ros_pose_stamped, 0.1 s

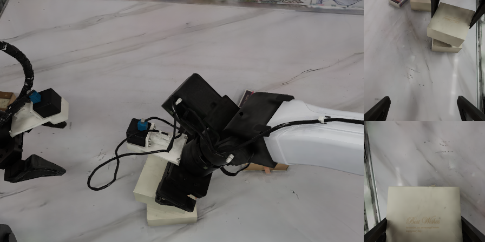R 173 49 102, 5 49 -87, 98 -20 -5, 91. L 198 245 133, 16 -69 -71, -97 -24 1, 92. Camera -111 9 707, 55 4 -83, 8 -100 1
right_pose: {position: {x: 0.1732, y: 0.0490, z: 0.1020}, orientation: {x: -0.754, y: -0.606, z: -0.180, w: 0.179}}
right_gripper: {position: 0.0914}
left_pose: {position: {x: 0.1983, y: 0.2451, z: 0.1334}, orientation: {x: 0.728, y: -0.569, z: 0.298, w: 0.239}}
left_gripper: {position: 0.0924}

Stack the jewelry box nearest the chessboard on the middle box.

right_pose: {position: {x: 0.1667, y: 0.0418, z: 0.1012}, orientation: {x: -0.769, y: -0.577, z: -0.219, w: 0.166}}
right_gripper: {position: 0.0889}
left_pose: {position: {x: 0.1983, y: 0.2451, z: 0.1333}, orientation: {x: 0.728, y: -0.569, z: 0.298, w: 0.239}}
left_gripper: {position: 0.0935}
